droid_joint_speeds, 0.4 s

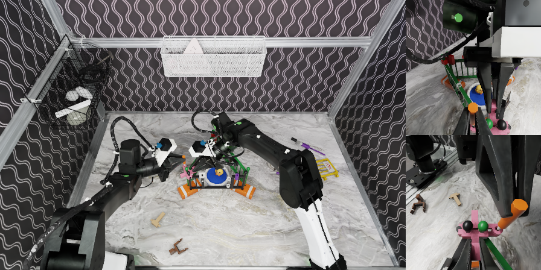R joints 34 133 116 -58 -60 -73, 327 92 150, -36 79 -49, 91 42 1, 10. L joints -4 81 39 15 55 22, 339 138 188, 44 -86 -27, -89 -46 0, 9. Camera -125 56 891, 63 1 -78, 0 -100 -1

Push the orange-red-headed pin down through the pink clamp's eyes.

[0.00, 0.00, 0.00, 0.00, 0.00, 0.00, 1.00, 0.02, 0.02, -0.01, 0.02, 0.01, 0.01, 1.00]
